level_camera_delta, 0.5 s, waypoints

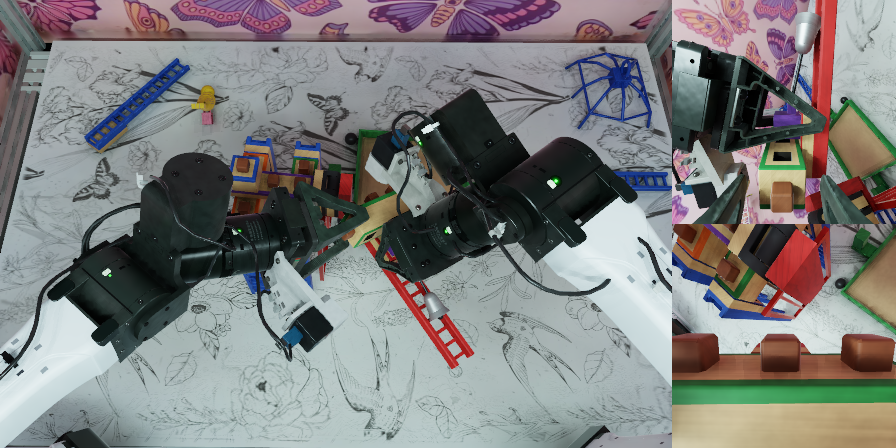R 64 613 232, -46 89 8, 77 35 53, 31. L 10 571 243, 89 37 29, -34 93 -14, 55. Camera 866, 0 92 40, 100 0 0

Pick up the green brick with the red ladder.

R500500500500500500469 L513504509500498499499
